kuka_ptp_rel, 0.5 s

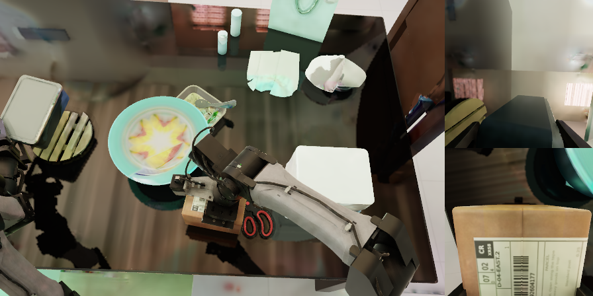R joints 50 110 93 -61 -5 -31, 250 19 120, 5 22 -97, 99 -15 2, 80. L joints 38 120 40 76 22 -90, 420 557 104, 96 26 -8, 8 3 100, 80. Camera 7 13 903, 44 0 -90, 3 -100 2

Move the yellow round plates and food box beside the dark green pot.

R: PTP_REL {A1 0.13, A2 -0.46, A3 -0.32, A4 -0.14, A5 0.16, A6 0.25}
R: GRIP(67.8)
L: PTP_REL {A1 -0.26, A2 -0.89, A3 -0.10, A4 -1.03, A5 -0.13, A6 0.06}
L: GRIP(40.8)
